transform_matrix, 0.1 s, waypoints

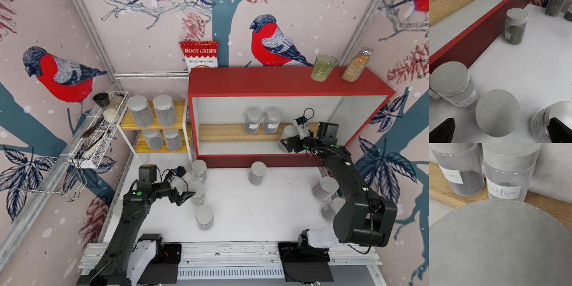R 429 -295 260, 77 35 -53, 41 -91 0, 80. L 226 179 193, 43 -74 -51, -86 -51 1, 92. Camera -123 66 883, 65 0 -76, -1 -100 0
right matrix: 0.485 0.414 0.771 0.429 0.219 -0.910 0.351 -0.295 0.847 -0.001 -0.532 0.260; gripper: 0.080
left matrix: 0.268 -0.862 0.429 0.226 -0.435 -0.506 -0.745 0.179 0.859 0.013 -0.511 0.193; gripper: 0.092

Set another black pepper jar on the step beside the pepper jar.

right matrix: 0.436 0.147 0.888 0.465 0.104 -0.988 0.113 -0.348 0.894 0.043 -0.446 0.295; gripper: 0.074
left matrix: 0.274 -0.859 0.433 0.227 -0.437 -0.512 -0.739 0.179 0.857 0.013 -0.515 0.193
